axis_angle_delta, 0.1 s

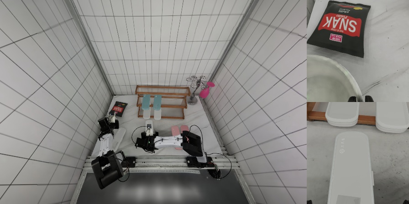R 211 90 91, 81 1 -58, 3 -100 3, 90. L 303 399 133, 82 3 -58, 0 -100 -7, 9. Camera -127 61 889, 65 0 -76, 0 -100 0

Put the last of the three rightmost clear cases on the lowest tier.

right position: -1.3 0.3 -1.5; rotation: 0.92 0.09 0.39 1.1; gripper: 9.1
left position: 0.7 0.4 1.5; rotation: 0.61 -0.79 0.00 3.2; gripper: 0.0
